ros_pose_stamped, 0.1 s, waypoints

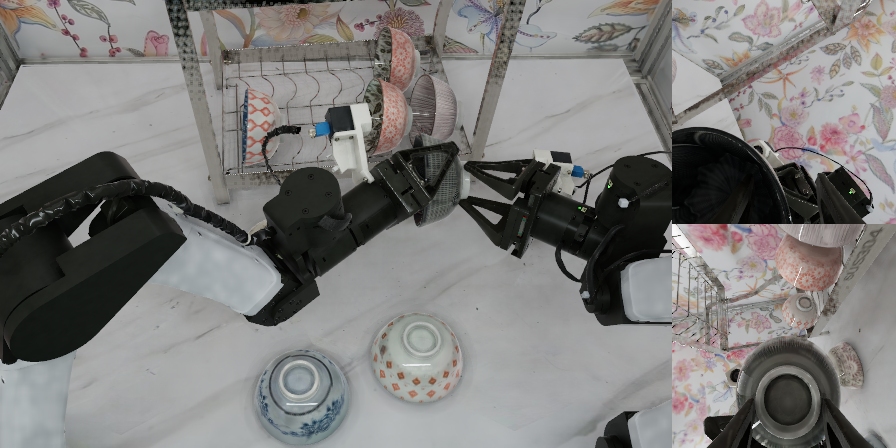R 326 -172 156, 58 81 -11, -20 1 -98, 49. L 326 -127 206, 59 -80 13, -44 -17 88, 46. Camera -123 -3 708, 58 -1 -81, -1 -100 0
right_pose: {position: {x: 0.3261, y: -0.1716, z: 0.1555}, orientation: {x: -0.687, y: 0.287, z: -0.152, w: 0.650}}
right_gripper: {position: 0.0492}
left_pose: {position: {x: 0.3259, y: -0.1272, z: 0.2062}, orientation: {x: 0.656, y: 0.052, z: 0.396, w: 0.640}}
left_gripper: {position: 0.0457}

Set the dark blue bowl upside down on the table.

right_pose: {position: {x: 0.3332, y: -0.1794, z: 0.1570}, orientation: {x: -0.679, y: 0.298, z: -0.178, w: 0.647}}
right_gripper: {position: 0.0054}
left_pose: {position: {x: 0.3304, y: -0.1234, z: 0.2048}, orientation: {x: 0.660, y: 0.060, z: 0.400, w: 0.633}}
left_gripper: {position: 0.0461}
